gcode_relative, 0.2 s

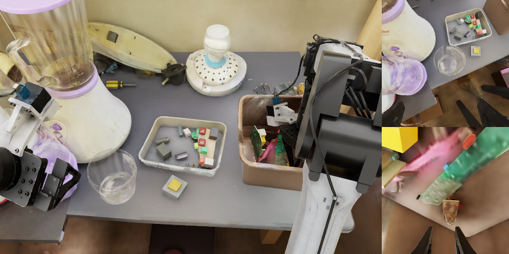R 333 -260 41, -28 5 -96, 42 -89 -17, 29. L 229 189 213, 53 -29 -80, -45 -89 1, 92. Camera -57 -20 665, 62 -2 -78, -3 -100 0

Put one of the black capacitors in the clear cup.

T1 G91 G1 X-1.6 Y0.4 Z24.6 A0.8 B-2.1 C0.0 S29.5
T2 G91 G1 X15.0 Y-21.6 Z-15.0 A2.4 B3.2 C-3.1 S85.0
